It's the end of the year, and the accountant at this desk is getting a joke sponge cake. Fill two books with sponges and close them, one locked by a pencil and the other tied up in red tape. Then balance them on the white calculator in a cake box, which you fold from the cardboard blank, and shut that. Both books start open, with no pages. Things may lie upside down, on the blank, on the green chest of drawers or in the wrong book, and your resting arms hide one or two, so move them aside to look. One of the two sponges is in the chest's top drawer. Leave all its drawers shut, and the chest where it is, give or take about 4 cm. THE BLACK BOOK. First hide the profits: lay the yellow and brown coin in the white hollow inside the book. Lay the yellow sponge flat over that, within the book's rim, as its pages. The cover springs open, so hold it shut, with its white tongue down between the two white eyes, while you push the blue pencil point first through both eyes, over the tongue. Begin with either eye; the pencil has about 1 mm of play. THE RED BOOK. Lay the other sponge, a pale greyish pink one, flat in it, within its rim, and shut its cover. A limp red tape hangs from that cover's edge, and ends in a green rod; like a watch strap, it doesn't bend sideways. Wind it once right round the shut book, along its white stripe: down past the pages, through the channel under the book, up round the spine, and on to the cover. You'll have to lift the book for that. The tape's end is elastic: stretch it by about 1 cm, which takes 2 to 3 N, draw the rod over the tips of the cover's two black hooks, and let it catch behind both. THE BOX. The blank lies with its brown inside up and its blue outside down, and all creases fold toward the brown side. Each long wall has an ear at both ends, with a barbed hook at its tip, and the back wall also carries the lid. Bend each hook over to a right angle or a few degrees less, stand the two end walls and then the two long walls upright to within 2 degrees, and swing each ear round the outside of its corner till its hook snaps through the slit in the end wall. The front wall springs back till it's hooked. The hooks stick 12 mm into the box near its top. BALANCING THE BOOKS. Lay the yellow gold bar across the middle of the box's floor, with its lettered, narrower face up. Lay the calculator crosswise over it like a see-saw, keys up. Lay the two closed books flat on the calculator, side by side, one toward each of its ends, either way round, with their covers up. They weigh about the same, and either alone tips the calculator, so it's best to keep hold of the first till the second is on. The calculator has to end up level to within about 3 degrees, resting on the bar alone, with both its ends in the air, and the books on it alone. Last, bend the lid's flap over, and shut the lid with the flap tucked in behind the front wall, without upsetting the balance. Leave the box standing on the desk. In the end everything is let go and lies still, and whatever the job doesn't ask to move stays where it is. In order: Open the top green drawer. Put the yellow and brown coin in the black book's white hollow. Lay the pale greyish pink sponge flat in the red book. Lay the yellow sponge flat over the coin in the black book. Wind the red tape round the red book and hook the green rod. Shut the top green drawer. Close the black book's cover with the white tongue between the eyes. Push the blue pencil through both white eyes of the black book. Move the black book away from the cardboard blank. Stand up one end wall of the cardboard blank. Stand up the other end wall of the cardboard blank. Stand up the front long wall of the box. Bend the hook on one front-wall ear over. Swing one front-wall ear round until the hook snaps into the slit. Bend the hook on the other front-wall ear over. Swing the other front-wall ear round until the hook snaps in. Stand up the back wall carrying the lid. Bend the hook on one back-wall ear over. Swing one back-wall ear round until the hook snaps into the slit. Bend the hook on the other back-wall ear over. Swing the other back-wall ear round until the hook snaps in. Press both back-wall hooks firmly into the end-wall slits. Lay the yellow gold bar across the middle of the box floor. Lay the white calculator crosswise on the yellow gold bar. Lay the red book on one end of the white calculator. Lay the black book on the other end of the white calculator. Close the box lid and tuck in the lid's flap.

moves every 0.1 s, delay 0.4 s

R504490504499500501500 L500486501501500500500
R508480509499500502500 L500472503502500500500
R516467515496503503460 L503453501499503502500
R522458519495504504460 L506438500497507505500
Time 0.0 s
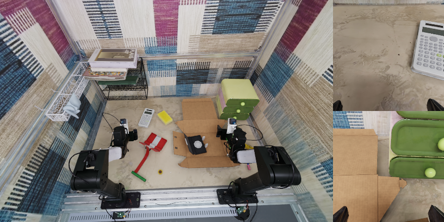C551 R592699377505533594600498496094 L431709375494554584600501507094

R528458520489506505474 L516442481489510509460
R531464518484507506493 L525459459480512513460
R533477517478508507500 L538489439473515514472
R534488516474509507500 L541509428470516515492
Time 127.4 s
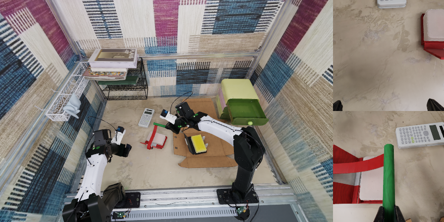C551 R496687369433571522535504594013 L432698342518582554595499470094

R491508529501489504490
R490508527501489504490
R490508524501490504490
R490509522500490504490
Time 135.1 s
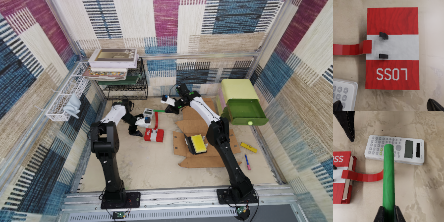C551 R494692402427568506511504599013 L457707375548587498491503400094

R498494500 L511522492494499499500
R498495501 L509519492494499499500
R498495501 L508516492494499499500
R498495501 L506513491494499499500
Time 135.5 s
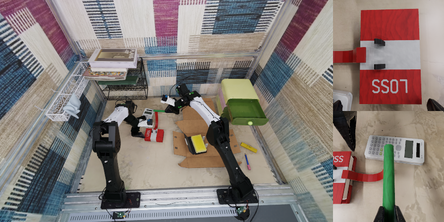C551 R494692402427568506511504599013 L461712374548587496489502401094

R498495501 L505511490494500499500
R498495501 L503505492495500499500
R498495501 L502499493496500499500
R498495501 L502499493496500499500
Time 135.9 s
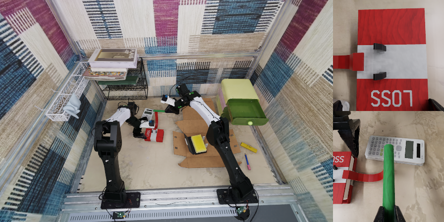C551 R494692402426567505511504599013 L463715374548587497489502401094

R498495501 L502499493496500499500
R498495501 L502499493496500499500
R498495501 L502499493496500499500
R498495501 L502499493497500499500
R498495501 L502499495497500499500
R498495501 L502499497
R498495501 L502499497
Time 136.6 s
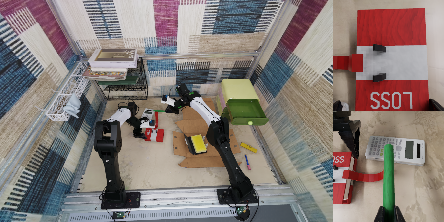C551 R494692402426567505511504599013 L463715374548587496489502401094

R498495501 L502499498
R499495501 L502499498
R498495501 L502499499
R498495501 L502500499
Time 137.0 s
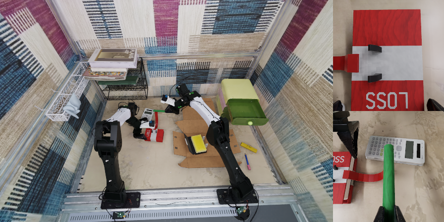C551 R494692402426567505511504599013 L463715373548587495489500401094

R499495501 L502499499
R498495501 L502499499
R498495501 L502500499
R499495501 L502500499
R499495501 L502499499
R498495501 L502499499
R498495501 L502510498
R498495501 L502519497498500499500
R498495501 L502525496497500499500
R498495501 L502524495497500499500
R498495501 L502524496497500499500
R499495501 L502521497
R499495501 L502520498
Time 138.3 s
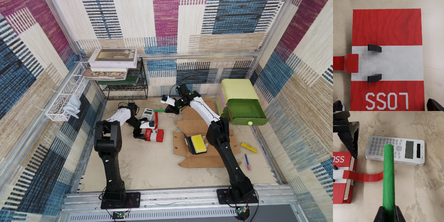C551 R494692402426567505511504599013 L463716373548587495489500401094

R499495501 L502520496
R498495501 L502516496
R498495501 L501513496
R498495501 L502505498500500498500
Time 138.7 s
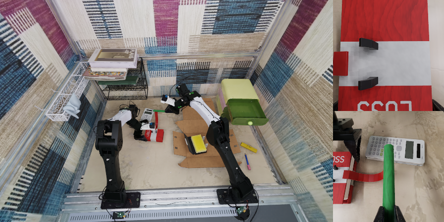C551 R494692402426567505511504599013 L463721373548587494489499401094

R499495501 L502499499
R499495501 L502499499
R499495501 L502499499
R499495501 L501499499
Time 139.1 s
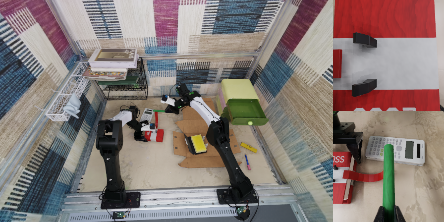C551 R494692402426567505511504599013 L463723373548587494489499401094

R499495501 L502499499
R498495501 L502499499
R499495501 L502499499
R499496501 L501499499
R499496501 L502499498
R499497501 L501500499
R499496501
R499496501
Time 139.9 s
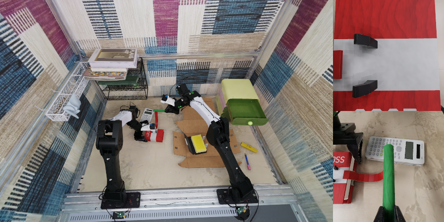C551 R494692402426567506511504599013 L463723373549587494489499401094

R499496501
R499497501
R499497501
R499498500
R499498500
R499498500
R499498500
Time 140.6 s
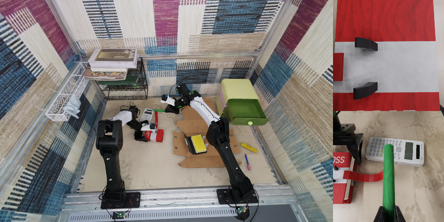C551 R494692402426567506511504599013 L463723373549587494489499401094

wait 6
L500501499500500501460
L500501500500500501460
L500501500500500500460
L499501500500500500460
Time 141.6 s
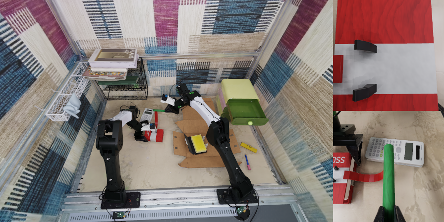C551 R494691402426567506511504599013 L463723372550586494489499401094

L499500500501500501460
hold
hold
hold
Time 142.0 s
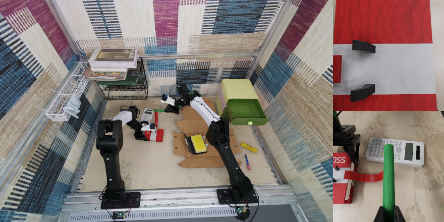C551 R494691402426567506511504599013 L463723372550586494489499401079

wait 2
R500490497502501500490 L499492497500499500490
R501481493503503500490 L498483493
R498478487503502500490 L496480488499497500490
R495476484503500500490 L494477485498496500490
R492480485504499500490 L494475485499495499490
R489489484 L494475486499494499490
R487497481501498499490 L494476485499494498490
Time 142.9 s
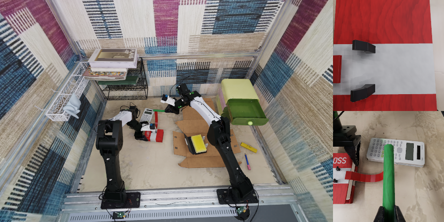C551 R494690401425566506511504599013 L463723371550586493489498401079

R487497480501497498490 L494477485500493498490
R486497478501497498490 L494477483501493497490
R486497476501497498490 L494477482501492497490
R485500473501496498490 L494477482501492497490
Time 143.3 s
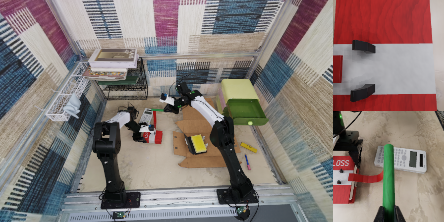C551 R492683396424565506509501600013 L461719367548587493491497400079

R485502473501496498490 L493477483502492497490
R484506473501496499490 L493477480501491497490
R484509473501495498490 L493477477501491497490
R490517479501497498490 L496483486501493497490
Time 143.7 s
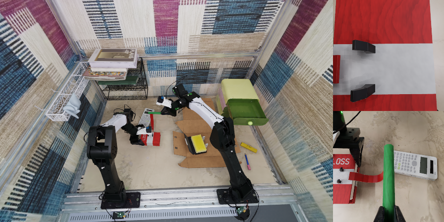C551 R487682389424565502504501600013 L458715360549587494496496400079

R495525486 L499489496502495497490
R500534490 L502495502501497498490
R500535494 L502498503501497498490
R501525497503502499490 L502497504502497498490
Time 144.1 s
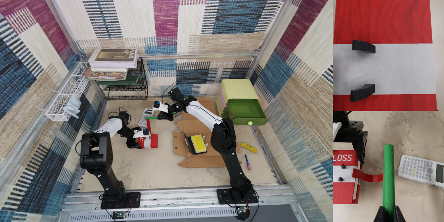C551 R482683381424565497498502600013 L455711353549587498502497400079

R501520498503502499490 L502497504502497498490
R501517499503502499490 L501497504501498498490
R501516499503502499490 L501496504501498498490
R501515499502502499490 L501496504501498498490
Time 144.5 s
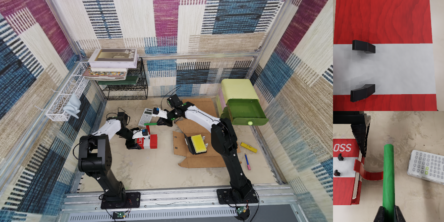C551 R481694376425566495497503600013 L455710352549587499504497400079

R501513499 L501496504501498498490
R501511500 L501496504501498498490
R502512499 L502496504501498498490
R502513499 L502496504501498498490
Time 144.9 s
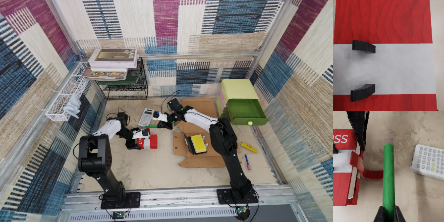C551 R481700375425566496497503600013 L455711352549587500504498400079

R502512498 L502496504501498498490
R502509499 L502496503501497498490
R502508500 L502496503501497498490
R502508499499501498490 L502496503501498498490
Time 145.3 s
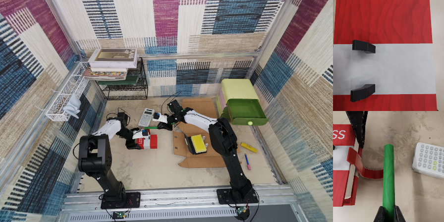C551 R481702375424565496497502600013 L455711352549587500503498400079

R503510499498500498490 L502495503500499499490
R503510499 L502495503
R502509499 L502495503
R502509499 L502495503
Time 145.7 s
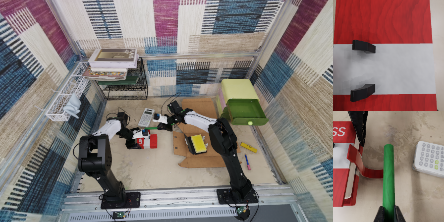C551 R481703375424565497497501600013 L455711353549587501504499400079

R502509499 L502495503
R503510499 L502495503
R502510499 L501495503
R502510499 L501495503
R502510499 L501496502
R502510499 L502496502
R503510499 L502496501
R502510499 L502496501
R502509499 L501496502
R502509498 L501496502
R502510499 L501496502
R502510499 L501496502
R502510499 L502496501
R502510499 L502497501
R502510499 L502498500
R502509498
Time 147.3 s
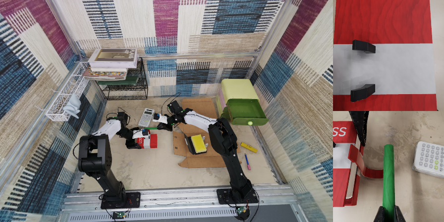C551 R481703375424565496497502600013 L455710353549587501504499400079

R502507499
R502505499
R502504500
R502504500
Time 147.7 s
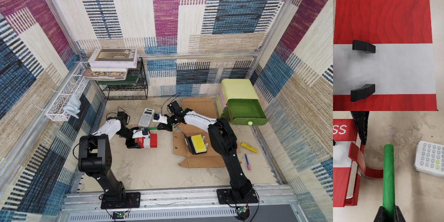C551 R481704375424565496496502600013 L455710353549587501504499400079

R502504500
R501504500
R501503500
R501503500
R502502500
R501502500
R501502500
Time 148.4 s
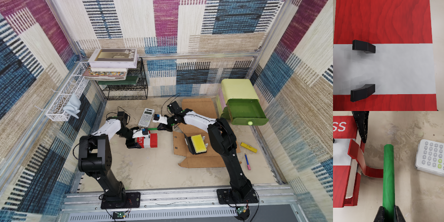C551 R481704375425566495496503600013 L455710353550587501504499400079

R501502500
R502502501
R502502501
R501502501
R501502500
R501502500
R501517498499501498490
R501531495498502497490
R502546493498502497490
R502542493498502497490
R500523490501503499490
R497500487505503501490 L497502500
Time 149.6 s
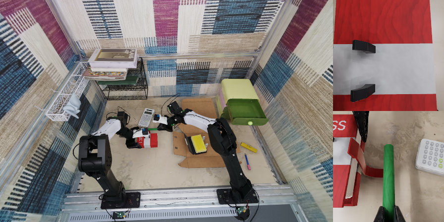C551 R481705374425566495496503600013 L455710353550587501505498400079

R497492476506504502490 L497502500
R497482470506504502490 L497502500
R497478466506504502490 L497502500
R497479467506504502490 L497502500
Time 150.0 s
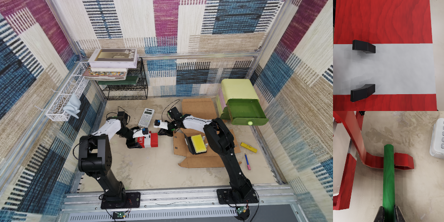C551 R482717371426567492495506600013 L456709353551586501505498400079

R497482465506504502490 L497502500
R497484464505504502490 L498502500
R498486462504504502490 L498501501
R498488461504504502490 L498501502
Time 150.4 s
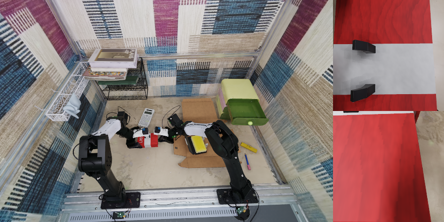C551 R483718359426567492495506600013 L456709353551586501505498400079

R498483462504504502490 L498501502
R498478463504504502490 L498501502
R497465477503504501490 L499501503
R496454489503504501490 L499501504
